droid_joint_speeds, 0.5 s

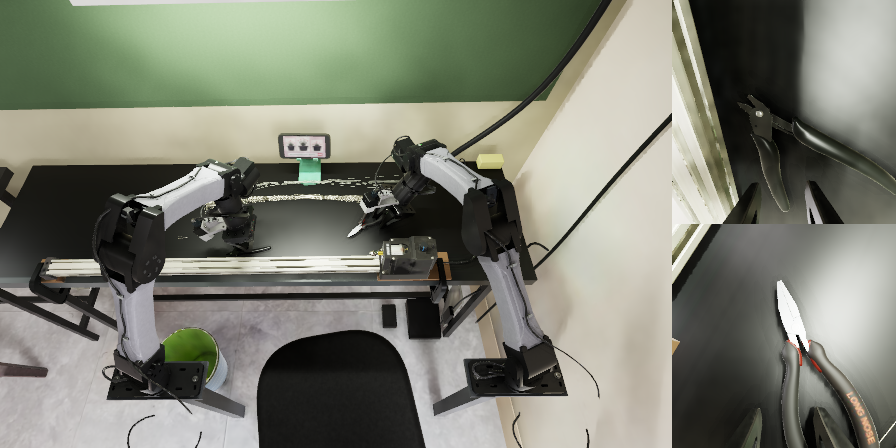R joints 23 145 124 -71 -35 -94, 405 -123 14, -26 53 -81, 91 42 -1, 37. L joints -24 120 91 -66 9 -116, 330 227 30, -16 -9 -98, 99 3 -16, 32. Camera -141 -15 909, 51 1 -86, -1 -100 -2

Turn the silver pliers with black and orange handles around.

[0.00, 0.00, 0.00, 0.00, 0.00, 0.00, 0.59, -0.01, 0.01, -0.05, 0.06, 0.00, -0.01, 0.66]
